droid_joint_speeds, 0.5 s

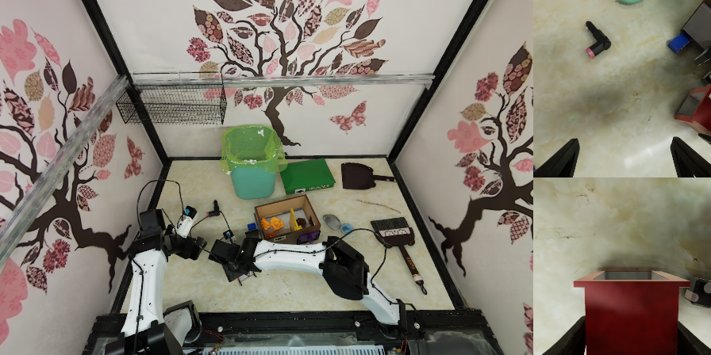R joints 73 130 105 -49 15 41, 192 162 43, 32 18 -93, 48 -87 0, 70. L joints 19 58 42 -47 24 38, 245 316 133, 52 -25 -82, -43 -90 0, 85. Camera -124 62 889, 64 0 -76, -2 -100 -1

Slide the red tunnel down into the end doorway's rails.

[0.00, -0.03, 0.05, -0.08, -0.01, -0.02, 0.80, 0.00, 0.00, 0.00, 0.00, 0.00, 0.00, 0.07]
